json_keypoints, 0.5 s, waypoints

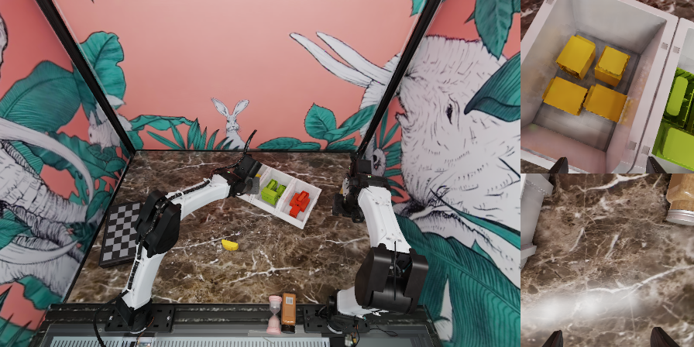R 298 -355 163, 23 -5 -97, -18 -98 1, 55. L 461 -24 104, 59 -15 -80, -15 -99 8, 49. Camera -118 -61 887, 63 -1 -77, 0 -100 1
{"right": {"points": [270.8, -349.4, 279.5, 304.9, -318.3, 162.6, 291.4, -392.0, 163.1]}, "left": {"points": [390.5, -6.3, 199.3, 455.7, -58.3, 106.4, 466.0, 9.7, 101.2]}}

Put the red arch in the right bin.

{"right": {"points": [270.6, -349.3, 279.7, 304.8, -318.3, 162.8, 291.4, -391.9, 163.3]}, "left": {"points": [426.3, 98.8, 199.9, 482.4, 69.0, 92.3, 474.5, 138.3, 91.6]}}
